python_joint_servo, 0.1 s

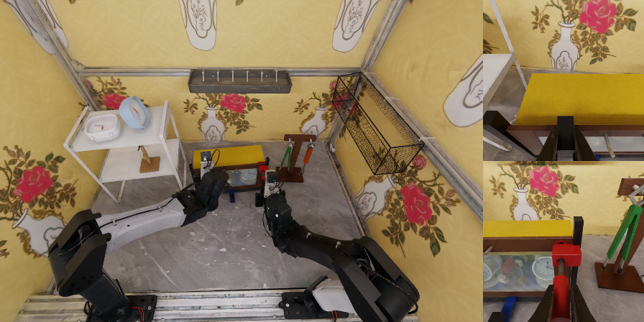R joints 31 80 26 43 25 6, 370 -165 168, 98 10 -17, 10 -99 -1, 16. L joints -49 101 69 2 -50 -24, 405 39 204, 94 8 -32, 9 -100 1, 16. Camera -63 -63 801, 65 -2 -76, -2 -100 1
right.servo_j([0.542, 1.400, 0.446, 0.754, 0.433, 0.104])
right.gripper.move(0.016)
left.servo_j([-0.862, 1.770, 1.198, 0.039, -0.866, -0.425])
left.gripper.move(0.016)

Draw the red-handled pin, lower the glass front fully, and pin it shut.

right.gripper.move(0.011)
left.servo_j([-0.867, 1.787, 1.167, 0.006, -0.881, -0.481])
left.gripper.move(0.012)
